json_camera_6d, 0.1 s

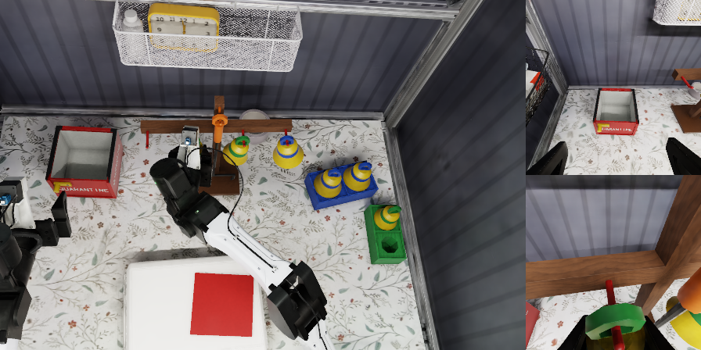R -161 -61 1094, 3 -69 72, 99 11 6, 46. L -427 45 889, -9 -70 71, 99 0 13, 92. Camera 1205, 12 -42 -90
{"right": {"position": [-0.161, -0.061, 1.094], "rotation": [0.125, -0.714, -0.689, 0.992, 0.113, 0.062], "gripper": 0.046}, "left": {"position": [-0.427, 0.045, 0.889], "rotation": [0.090, -0.716, -0.692, 0.992, 0.001, 0.128], "gripper": 0.092}}

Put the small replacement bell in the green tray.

{"right": {"position": [-0.159, -0.052, 1.086], "rotation": [0.138, -0.702, -0.699, 0.990, 0.124, 0.071], "gripper": 0.000}, "left": {"position": [-0.427, 0.045, 0.889], "rotation": [0.090, -0.717, -0.692, 0.992, 0.001, 0.128], "gripper": 0.092}}
